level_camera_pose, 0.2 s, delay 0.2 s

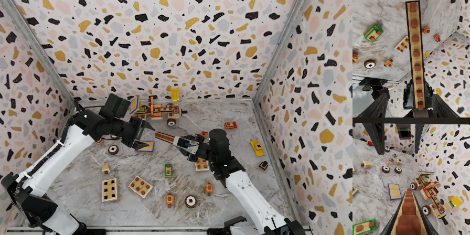R -12 659 415, -83 25 51, 34 -49 80, 31. L -122 620 416, 63 75 22, 38 -54 75, 59. Camera 907, -2 77 63, 100 3 0
R497665354417525551534451580031 L469655354563575522538446575059

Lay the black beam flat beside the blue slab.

R493657349409502541531438572000 L472654355570567526532439573059
